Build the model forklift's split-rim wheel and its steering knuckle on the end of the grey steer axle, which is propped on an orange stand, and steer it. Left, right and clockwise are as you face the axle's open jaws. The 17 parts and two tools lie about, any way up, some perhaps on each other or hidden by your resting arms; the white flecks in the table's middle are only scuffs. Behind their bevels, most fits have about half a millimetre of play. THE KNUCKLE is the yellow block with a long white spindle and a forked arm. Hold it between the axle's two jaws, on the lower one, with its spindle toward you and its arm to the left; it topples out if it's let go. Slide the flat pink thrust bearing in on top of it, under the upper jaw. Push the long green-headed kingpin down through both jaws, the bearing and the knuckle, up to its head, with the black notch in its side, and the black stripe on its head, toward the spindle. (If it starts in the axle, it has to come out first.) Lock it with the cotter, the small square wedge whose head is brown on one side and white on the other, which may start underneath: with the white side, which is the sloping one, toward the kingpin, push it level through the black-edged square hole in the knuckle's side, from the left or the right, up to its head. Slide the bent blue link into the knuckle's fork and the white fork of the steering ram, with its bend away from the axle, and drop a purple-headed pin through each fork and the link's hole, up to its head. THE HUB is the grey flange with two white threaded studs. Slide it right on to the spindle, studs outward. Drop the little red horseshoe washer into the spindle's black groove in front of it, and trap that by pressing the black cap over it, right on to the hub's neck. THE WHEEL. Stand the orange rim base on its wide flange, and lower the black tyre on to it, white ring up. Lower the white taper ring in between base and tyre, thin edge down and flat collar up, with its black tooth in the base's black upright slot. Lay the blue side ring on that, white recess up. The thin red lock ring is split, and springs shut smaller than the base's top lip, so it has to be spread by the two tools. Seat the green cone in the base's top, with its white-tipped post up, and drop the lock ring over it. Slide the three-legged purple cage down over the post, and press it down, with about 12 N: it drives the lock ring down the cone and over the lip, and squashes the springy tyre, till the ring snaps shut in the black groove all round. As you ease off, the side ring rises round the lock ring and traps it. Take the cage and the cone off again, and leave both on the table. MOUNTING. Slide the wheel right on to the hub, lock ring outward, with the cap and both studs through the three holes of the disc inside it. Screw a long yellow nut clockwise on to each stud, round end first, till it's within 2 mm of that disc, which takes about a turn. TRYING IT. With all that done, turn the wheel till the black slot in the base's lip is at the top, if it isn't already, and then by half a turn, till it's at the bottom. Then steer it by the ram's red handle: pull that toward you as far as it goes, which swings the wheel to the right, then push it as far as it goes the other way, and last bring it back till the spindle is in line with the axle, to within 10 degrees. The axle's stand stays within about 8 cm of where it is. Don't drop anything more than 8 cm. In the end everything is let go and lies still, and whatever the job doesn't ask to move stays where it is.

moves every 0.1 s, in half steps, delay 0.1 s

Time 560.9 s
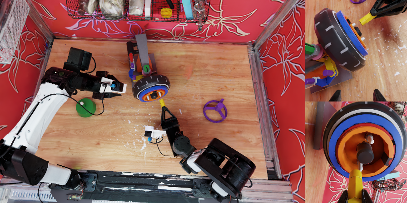C568 R512693320471499596477403492017 L471672328571569515485535408037

R501490502
R501494502
R503496500
R500496500
hold
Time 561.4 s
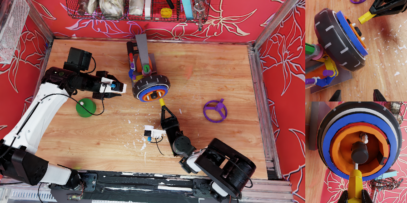C568 R512691320471497596478403491017 L471672328571569515485535408037

hold
hold
R501504502
R501504502
R500504500
hold
R500504500
R501504502
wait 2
